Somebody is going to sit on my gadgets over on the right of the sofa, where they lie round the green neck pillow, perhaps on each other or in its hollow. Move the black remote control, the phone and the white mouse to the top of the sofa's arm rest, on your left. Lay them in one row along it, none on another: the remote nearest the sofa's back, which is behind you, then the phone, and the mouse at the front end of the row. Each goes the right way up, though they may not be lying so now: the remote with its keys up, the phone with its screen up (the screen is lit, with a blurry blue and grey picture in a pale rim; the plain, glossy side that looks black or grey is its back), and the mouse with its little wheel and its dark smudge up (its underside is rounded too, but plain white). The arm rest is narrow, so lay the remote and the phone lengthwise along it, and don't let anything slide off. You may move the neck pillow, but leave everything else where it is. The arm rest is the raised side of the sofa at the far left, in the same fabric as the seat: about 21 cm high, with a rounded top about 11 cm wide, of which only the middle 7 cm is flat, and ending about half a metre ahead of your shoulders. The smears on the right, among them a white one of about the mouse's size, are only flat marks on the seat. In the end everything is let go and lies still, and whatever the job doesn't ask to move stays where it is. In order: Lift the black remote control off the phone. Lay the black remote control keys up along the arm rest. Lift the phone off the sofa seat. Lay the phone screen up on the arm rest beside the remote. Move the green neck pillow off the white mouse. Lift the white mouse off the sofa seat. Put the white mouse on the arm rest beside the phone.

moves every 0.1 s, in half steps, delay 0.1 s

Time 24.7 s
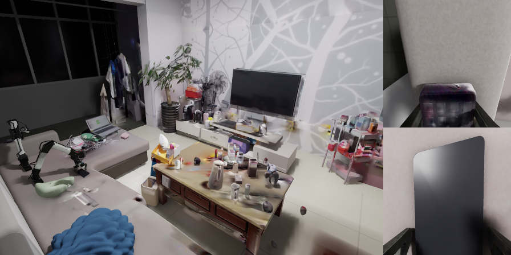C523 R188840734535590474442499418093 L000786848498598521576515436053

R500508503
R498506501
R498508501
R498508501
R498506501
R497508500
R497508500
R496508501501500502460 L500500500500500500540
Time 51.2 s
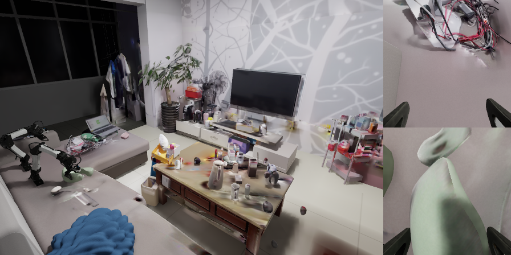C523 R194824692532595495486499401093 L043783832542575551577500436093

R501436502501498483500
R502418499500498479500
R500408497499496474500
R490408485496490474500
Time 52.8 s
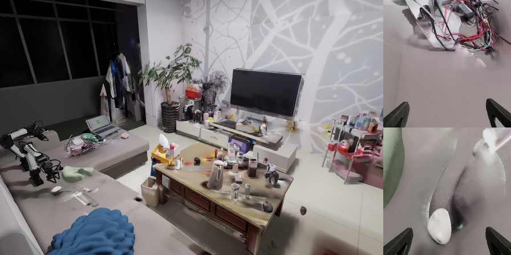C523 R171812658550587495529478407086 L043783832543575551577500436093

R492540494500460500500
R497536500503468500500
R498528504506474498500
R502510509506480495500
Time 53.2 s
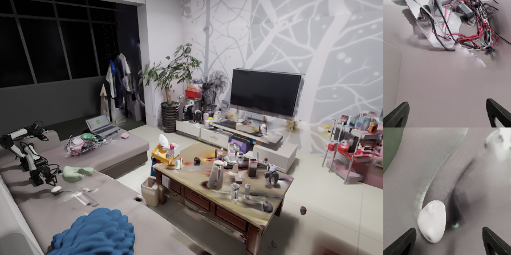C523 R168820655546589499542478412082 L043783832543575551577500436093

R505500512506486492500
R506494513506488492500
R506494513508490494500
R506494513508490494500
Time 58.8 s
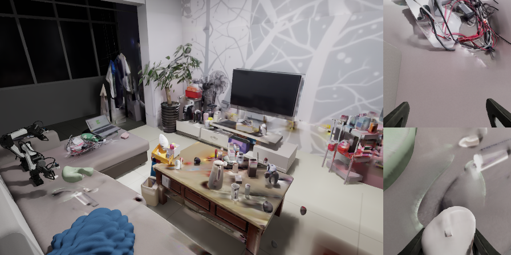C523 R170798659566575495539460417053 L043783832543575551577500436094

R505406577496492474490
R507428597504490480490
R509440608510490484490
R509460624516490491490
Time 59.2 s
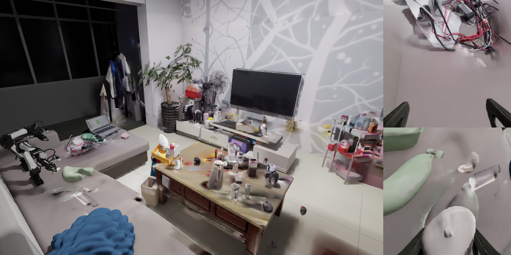C523 R171788675572569503543458420053 L043783832543575551577500436094

R507478631521492497490
R502500641525494505490
R497512644526496509490
R486520646523498512490
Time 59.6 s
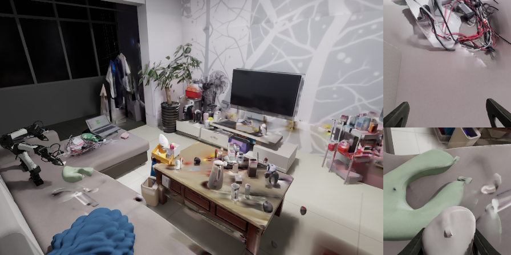C523 R173788701568570521555471422053 L043783832543575551577500436094

R476528644523502515490
R464530639519504516490
R457528634516506515490
R446528628513508512490
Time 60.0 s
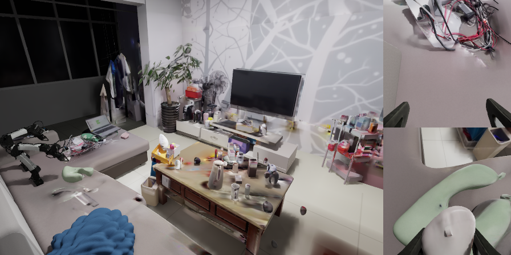C523 R165792729557574536565486425053 L043783832543575551577500436094

R439528623512508514490
R427528615510510512490
R423524610511510509490
R412526604508510509490
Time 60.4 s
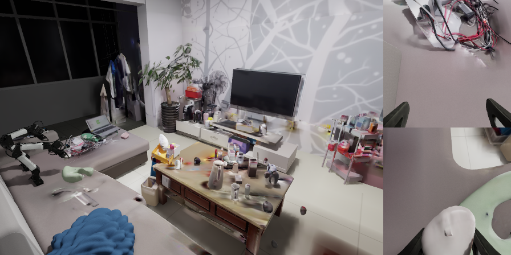C523 R150798752544579543572498430053 L043783832543575551577500436094

R409528599508510509490
R406532593508512509490
R405536592506512508490
R405542586505510506490
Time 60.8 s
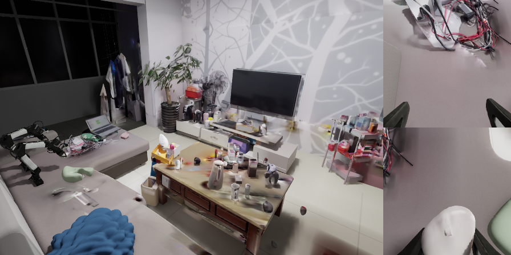C523 R129805769532584544576505435053 L043783832543575551577500436094

R407544588505510506490
R420546582504510505490
R429546580504508502490
R446542575504508499490
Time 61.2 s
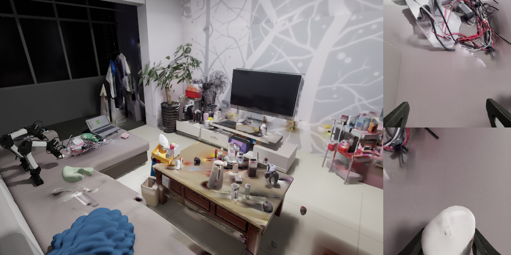C523 R109819779522590537577507437053 L043783832543575551577500436094

R456538575506508498490
R470538563505508496490
R477538554500506494490
R490534538501506492490
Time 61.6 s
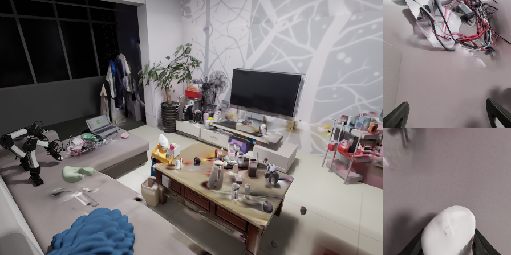C523 R100830784518594529577505436053 L043783832543575551577500436094

R499530530499504490490
R507520523502504490490
R511514522501502489490
R513506521505502488490
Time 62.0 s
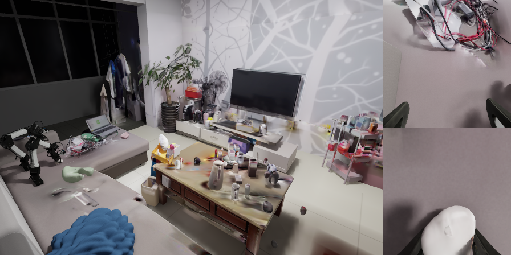C523 R098837784518596523576501435053 L043783832543575551577500436094

R513500521507502489490
R513500518505502488490
R511500516505502488490
R511500516505502488490
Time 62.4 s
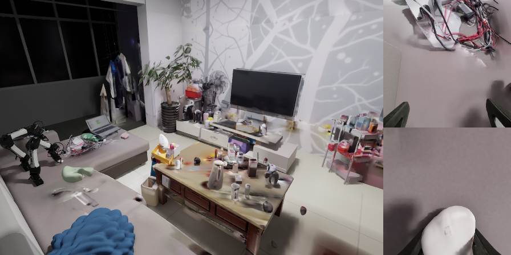C523 R098838785518596523576501435053 L043783832543575551577500436094

R513500515505500488490
R512500514504500489490
R513500515504500489490
R513502512505500490490
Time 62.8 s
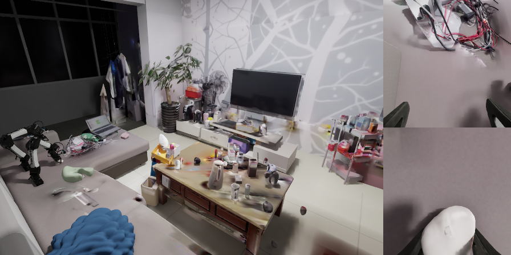C523 R099838786519595523576501435053 L043783832543575551577500436094

R512500511505500490490
R509500508503500492490
R508500503502500493490
R507502502
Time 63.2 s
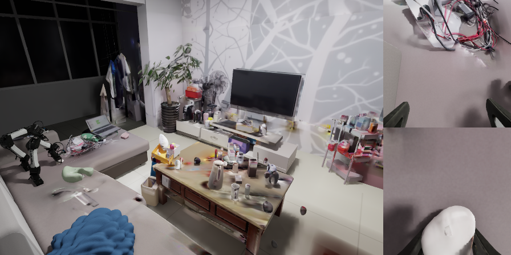C523 R099838787521595525576500435053 L043783832543575551577500436094

R506502500
R503502497
R502502496
R499502493
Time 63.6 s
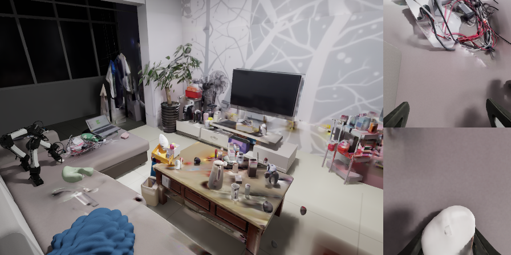C523 R100838788523594526576499435053 L043783832543575551577500436094

R499502493
R499502493
R498502491
R499502493
R499502493497500503529
R499502493497500503529
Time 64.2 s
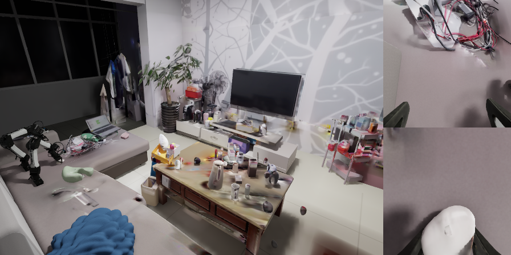C523 R100838788523594526576499435056 L043783832543575551577500436094

R498502494497500503525
R496500498
R496498498
R496498498
R496494498501500502500
R497490500
R497480500504500502500
R499468498508500501500
R498450501515500503500
R501432504521500500500
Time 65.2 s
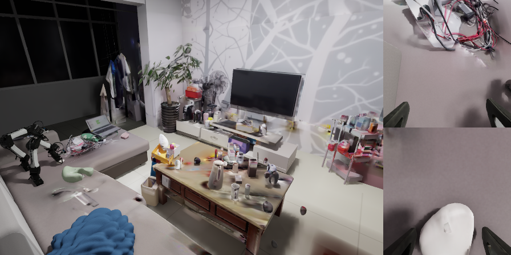C523 R100837787523594526576499435081 L043783832543575551577500436094

R512418505525504502500 L507506502500500500492
R523416502527506501500 L515510503500498500492
R544416494526514499500 L533522501501498502492
R561418488526520499500 L544530502
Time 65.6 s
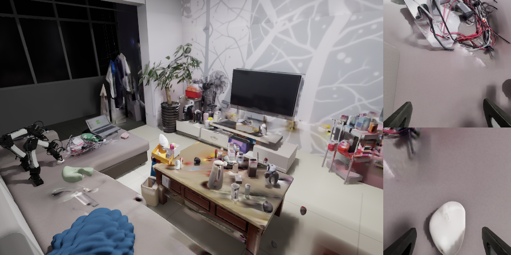C523 R103826788525589537574508433081 L045784830543576549576499435085

R584420481524526498500 L558538500510494499500
R599424471524532498500 L567538501514492498500
R618432457520538496500 L582542491519488494500
R627438449517542496500 L590538489523486490500
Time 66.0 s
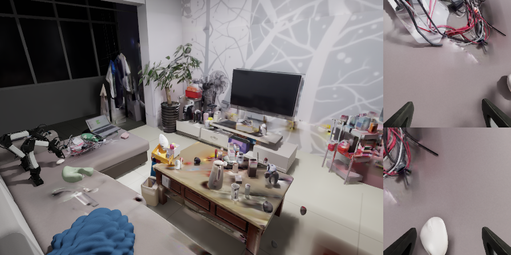C523 R120815784533584543560516422081 L057795824543578545572500431083

R629448442515544495500 L601540477528482484500
R627454439513544497500 L609538470529478478500
R612454444513538494500 L614532458531476468500
R600450448513534494500 L616524451529474460500
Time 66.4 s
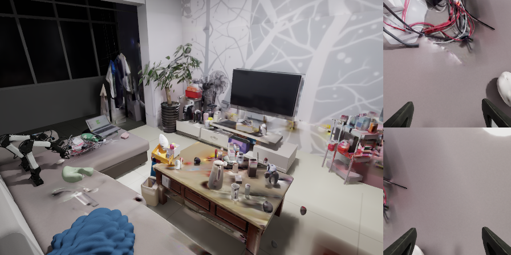C523 R141812773545583534538517409081 L074808811547574548569503428083

R580446461515526493500 L609522449525472455500
R569444470516522491500 L603516448521472451500
R551442486515516490500 L593504458518472448500
R539442493515510490500 L585496461517474446500
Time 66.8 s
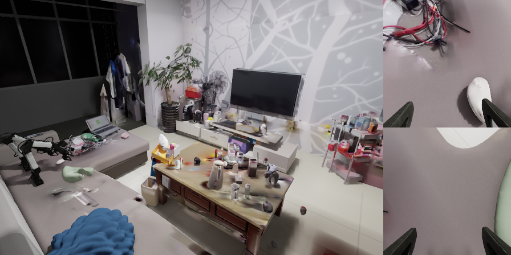C523 R152811764550582528524518405081 L089818796555565553570500428083

R525444505515506490500 L572488473514474449500
R518448508513502491500 L563484478511478451500
R513450512513500491500 L546478489509480458500
R513450512513500491500 L533480493507482465500
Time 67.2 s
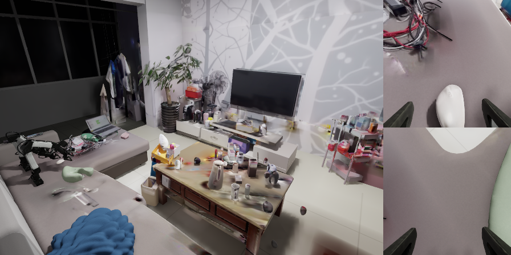C523 R154811763551582527522518404081 L099820789562553558572491431083

R512450514513500491500 L520480502506484474500
R512450514513500491500 L511484507504486480500
R508458512512500492500 L505488512504488486500
R505474506507500496500 L502492511505490490500
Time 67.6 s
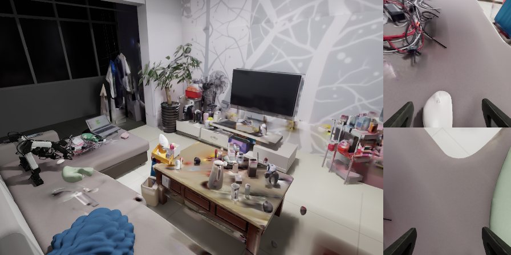C523 R155805765553579531523522405081 L101819788565548560573485433083

R501492504 L501494510505490493500
L498496510505490493500
R500504503 L498498507503492495500
R498504501 L500498503
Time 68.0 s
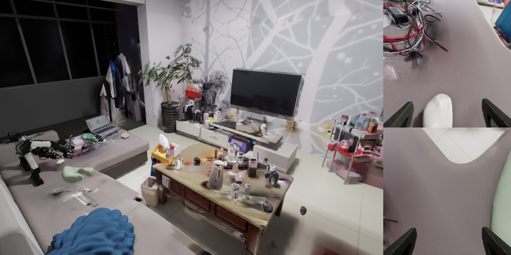C523 R155804765554578532523523405081 L101818789564545563575485435083

R498504501
R500504500
R500504500
R500504500
